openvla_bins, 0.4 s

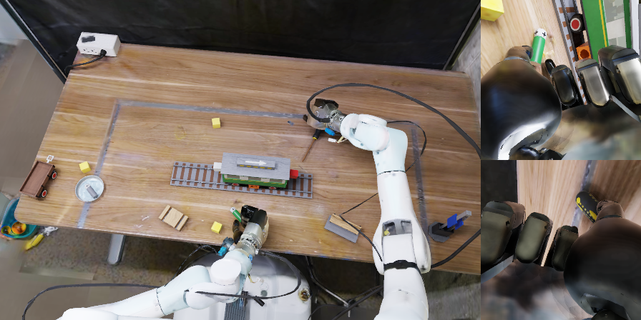R 273 -126 1268, 21 14 97, 76 59 -25, 42, tips 33 -132 245, 35 -185 246, 32 -137 144, 51 -142 133, 63 -144 118. L 3 177 1158, -48 -29 83, 77 -60 23, 23, tips -41 149 233, -41 182 234, -17 148 143, 1 156 132, 19 161 122. Camera 1135, 0 -44 -90

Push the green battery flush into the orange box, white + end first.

128 128 128 128 128 128 118 128 128 128 128 128 128 128 128 128 128 128 128 128 128 128 128 130 133 128 128 128 59 128 128 128 128 128 128 128 128 128 128 128 128 128 128 128
